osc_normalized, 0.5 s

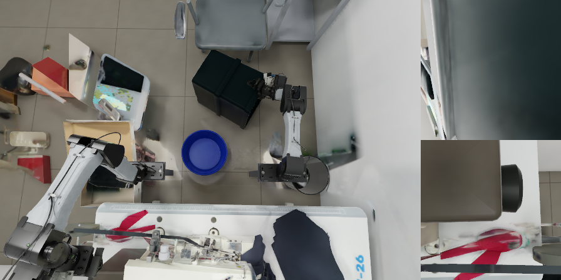R 272 -361 1032, 48 -2 -88, -2 -100 2, 92. L -517 235 436, -42 -74 -53, 22 48 -85, 89. Camera 18 -6 1705, -16 0 -99, -2 100 0

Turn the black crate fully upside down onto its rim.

[0.000, 0.000, 0.000, 0.000, 0.000, 0.000, -1.00, 0.013, 0.054, -0.014, -0.005, -0.007, 0.006, -0.93]
